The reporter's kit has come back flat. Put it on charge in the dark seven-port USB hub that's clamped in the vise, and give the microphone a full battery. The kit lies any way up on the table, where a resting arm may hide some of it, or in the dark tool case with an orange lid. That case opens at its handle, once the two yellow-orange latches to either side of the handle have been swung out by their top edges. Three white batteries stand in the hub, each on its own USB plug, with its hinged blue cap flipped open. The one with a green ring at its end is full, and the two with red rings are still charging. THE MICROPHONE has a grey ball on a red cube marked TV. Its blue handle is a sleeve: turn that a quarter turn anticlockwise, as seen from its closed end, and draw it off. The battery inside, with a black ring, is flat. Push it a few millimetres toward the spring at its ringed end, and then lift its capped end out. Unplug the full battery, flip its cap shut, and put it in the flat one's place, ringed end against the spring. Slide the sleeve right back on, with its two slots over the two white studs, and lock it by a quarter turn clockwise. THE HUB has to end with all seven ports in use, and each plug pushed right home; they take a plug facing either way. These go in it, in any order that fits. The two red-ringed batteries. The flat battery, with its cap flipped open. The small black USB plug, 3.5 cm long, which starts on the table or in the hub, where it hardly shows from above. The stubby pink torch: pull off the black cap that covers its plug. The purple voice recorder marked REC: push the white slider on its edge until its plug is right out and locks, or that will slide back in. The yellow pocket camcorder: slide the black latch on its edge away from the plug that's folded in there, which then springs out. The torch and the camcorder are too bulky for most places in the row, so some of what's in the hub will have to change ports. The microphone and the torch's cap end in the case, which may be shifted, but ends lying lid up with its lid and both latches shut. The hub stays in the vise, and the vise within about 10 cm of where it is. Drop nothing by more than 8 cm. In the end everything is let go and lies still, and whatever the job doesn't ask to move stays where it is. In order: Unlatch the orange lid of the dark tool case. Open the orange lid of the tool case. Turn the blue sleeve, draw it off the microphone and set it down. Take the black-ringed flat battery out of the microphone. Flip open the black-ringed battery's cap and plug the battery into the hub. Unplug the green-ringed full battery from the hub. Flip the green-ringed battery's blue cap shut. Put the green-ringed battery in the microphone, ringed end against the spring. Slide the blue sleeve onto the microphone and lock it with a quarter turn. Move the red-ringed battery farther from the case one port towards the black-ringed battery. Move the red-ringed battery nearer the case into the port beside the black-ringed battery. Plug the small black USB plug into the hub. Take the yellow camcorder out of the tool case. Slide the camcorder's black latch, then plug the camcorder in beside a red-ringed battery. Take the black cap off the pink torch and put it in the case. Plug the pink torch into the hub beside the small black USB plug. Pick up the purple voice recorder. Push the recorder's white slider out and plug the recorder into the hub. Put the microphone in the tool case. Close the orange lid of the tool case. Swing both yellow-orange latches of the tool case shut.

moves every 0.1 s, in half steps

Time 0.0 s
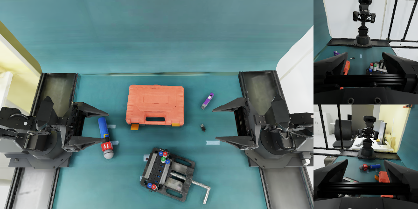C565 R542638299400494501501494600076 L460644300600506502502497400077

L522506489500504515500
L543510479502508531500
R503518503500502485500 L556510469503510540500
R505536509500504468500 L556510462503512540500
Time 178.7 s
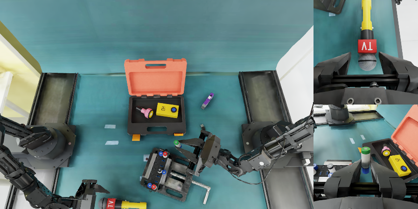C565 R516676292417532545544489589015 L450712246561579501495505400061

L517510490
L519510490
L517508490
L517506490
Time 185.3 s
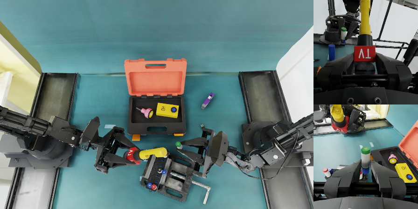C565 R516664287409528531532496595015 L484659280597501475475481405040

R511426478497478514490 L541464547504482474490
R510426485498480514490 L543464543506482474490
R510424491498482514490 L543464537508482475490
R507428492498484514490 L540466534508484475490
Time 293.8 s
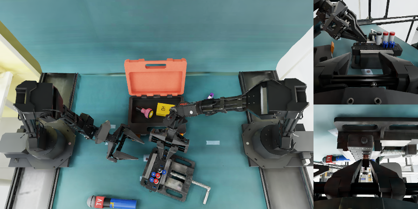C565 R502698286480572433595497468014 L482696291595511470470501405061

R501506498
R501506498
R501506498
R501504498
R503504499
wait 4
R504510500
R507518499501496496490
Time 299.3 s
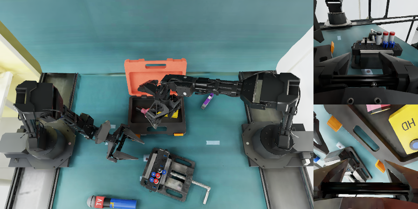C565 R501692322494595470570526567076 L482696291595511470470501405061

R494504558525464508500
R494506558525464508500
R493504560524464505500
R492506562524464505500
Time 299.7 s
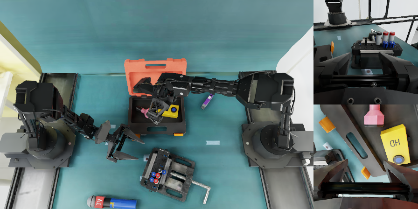C565 R501694329497598481551517584076 L482696291595511470470501405061

R494508562525464503500
R495510561525464503500
R495508556522468505500
R493506549516476502500
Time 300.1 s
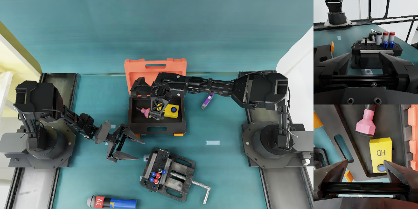C565 R500697336500600493531507595076 L482696291595511470470501405061

R495504543514482503500
R497502540512486503500
R497500535510488502500
R495500533510490502500
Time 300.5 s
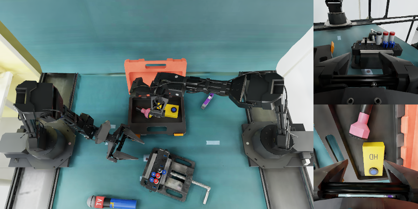C565 R500699340501600498522502598076 L482696291595511470470501405061

R496500531510490502500
R496500531510490502500
R497500529507492503500
R497494525507496505500
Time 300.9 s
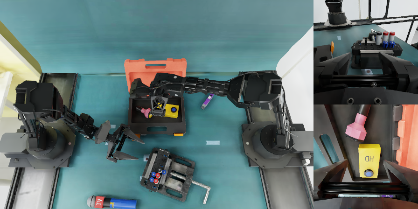C565 R500700342501600501516499599076 L482696291595511470470501405061

R496492520505498504500
R500494517
R500492515
R500492517
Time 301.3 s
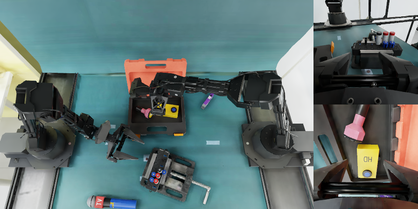C565 R500700343501600502515498599076 L482696291595511470470501405061

R499494513
R497492507
R497494503
R497494501
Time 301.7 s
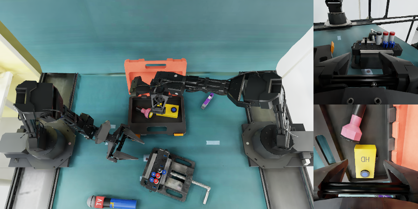C565 R500700344500600503516497599076 L482696291595511470470501405061

R497496501
R500496500
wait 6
R499516497
R500532496
R500540494
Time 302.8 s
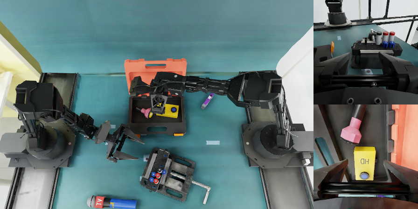C565 R499701344498600504516496599076 L482696291595511470470501405061

R504546491
R506548491
R508550490496498494500
R508544490496498494500
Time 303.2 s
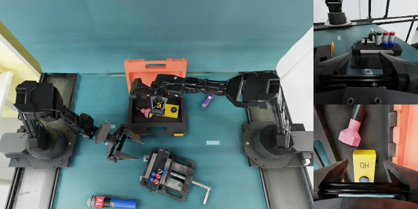C565 R499704345497600504515496599076 L482696291595511470470501405061

R507542492496500494500
R510544491496500494500
R508542490496500494500
R507538492498500495500
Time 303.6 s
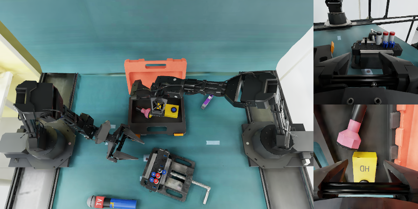C565 R499707344497600504515497599076 L482696291595511470470501405061

R508532490498500495500
R510528491499500493500
R510526491497500492500
R510526491497500492500
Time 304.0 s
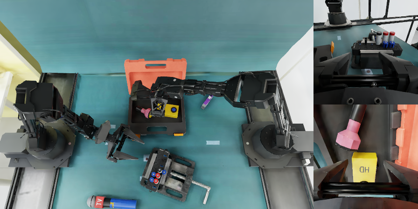C565 R499709344497600504515497599076 L482696291595511470470501405061

R507524492498500495500
R505516493
R502510494
R502506494
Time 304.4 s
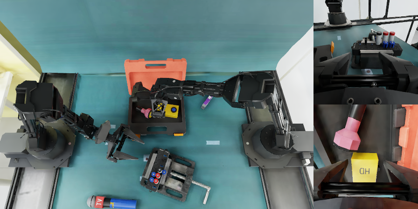C565 R500711344499600503515497599076 L482696291595511470470501405061

R500504496
R500502496
hold
hold
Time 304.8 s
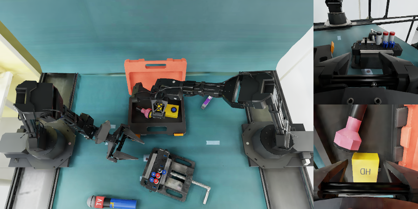C565 R500711344499600503515497599076 L482696291595511470470501405061

hold
R500498500500500500460
R500500500498500499460
R502500501498500499460
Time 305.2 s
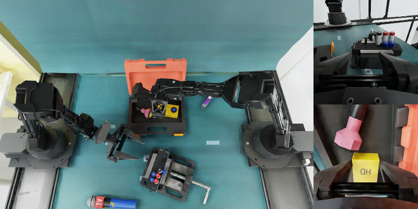C565 R500711344499600503515497599054 L482696291595511470470501405061

R500500500500500500460
R498498499500500500460
R500500500500500500460
hold
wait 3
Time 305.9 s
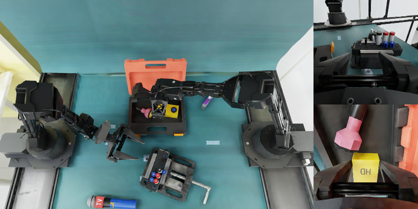C565 R500711344499600503515497599054 L482696291595511470470501405061

R500470500 L516488524505488498489
R500440500 L529476551508474497489
R497434501 L528472548509476495493
R487410512507506509490 L533460557507470494500
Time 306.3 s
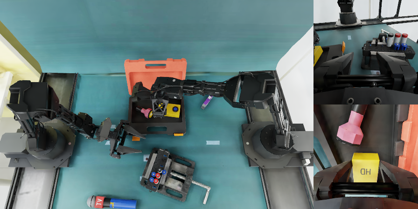C565 R501707343503600501515498599054 L485694299598512483482504402050

R482396519512512513490 L536450566507464494500
R478390528518524520490 L535438574506458491500
R478394534523530524490 L529432577501458492500
R478404539525534529490 L520430573497458492500
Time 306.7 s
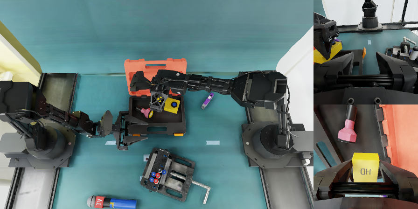C565 R499694346496599510531492595054 L489686312599511508507506400050

R479408537524534531490 L514430572492458493500
R479414535524532531490 L507430568486460492500
R485424533522532531490 L503432562481460493500
R486428529521532532490 L497436555479464494500
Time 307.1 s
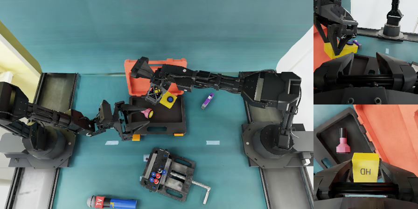C565 R496683352483596524553488584054 L489676325594510532532497405050

R484426528519530533490 L493440549475466492500
R485428526518528535490 L491446544471468492500
R487426527517528537490 L491450537469472492500
R487426523515528538490 L490454530467476491500
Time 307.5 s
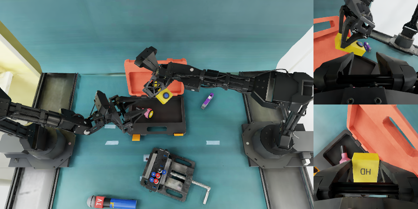C565 R494674356471589536570494571054 L486669333587515547550479416050

R487424521514526540490 L492458525465478490500
R488424519513524542490 L494462521463480489500
R487422516513522542490 L496464516463482489500
R488424513510520541490 L501468513465486490500
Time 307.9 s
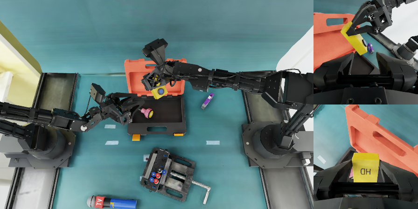C565 R492665359459579545581509558054 L483666337581524554559459430050

R490428509508516538490 L504472510469488492500
R493438506507512531490 L508474507475492492500
R496446505507508525490 L510476508481492493500
R497454501504504521490 L509478510486494492500
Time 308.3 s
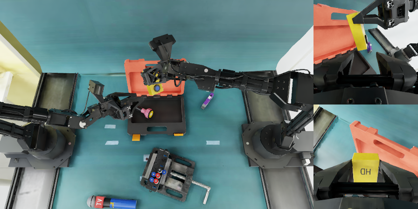C565 R491658359451571550583521551054 L482664338578530554561447441050

R497456501505502519490 L510480508490496494500
R497460501504502517490 L511478511491496494500
R499462504505504515490 L511480509491496494500
R499462502505504515490 L510478508491496494500
